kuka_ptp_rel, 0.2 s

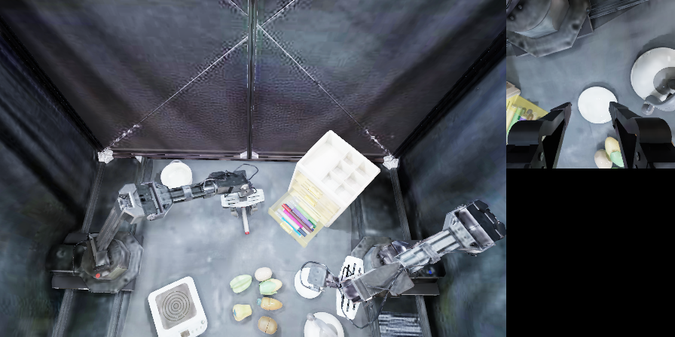R joints 26 -23 32 -3 89 43, -82 -284 193, 11 -10 -99, -96 26 -13, 42. L joints 27 36 -10 -9 66 -71, 185 16 22, -14 -3 -99, -18 98 -1, 42. Camera -171 4 1134, 44 -2 -90, 2 -100 3

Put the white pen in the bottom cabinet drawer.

R: GRIP(42.0)
L: PTP_REL {A1 -0.05, A2 0.68, A3 0.47, A4 -0.07, A5 -1.13, A6 0.12}
